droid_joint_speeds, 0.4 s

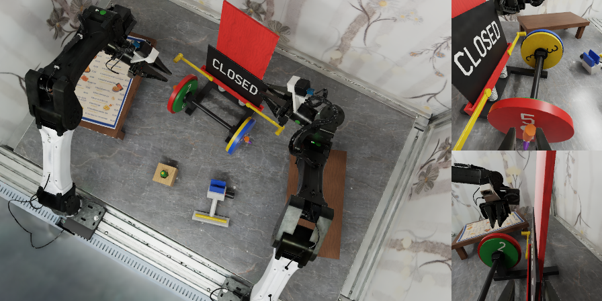R joints 8 138 97 43 -75 12, 528 -69 188, 13 99 0, 97 -13 -19, 27. L joints 7 140 123 -88 71 105, 452 208 156, 1 -94 -34, -100 -2 2, 20. Camera 203 -118 1022, 16 9 -98, 46 -89 -1

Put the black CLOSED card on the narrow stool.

[0.01, 0.00, 0.01, -0.01, 0.01, 0.00, 0.72, 0.00, 0.00, 0.00, 0.00, 0.00, 0.00, 0.79]
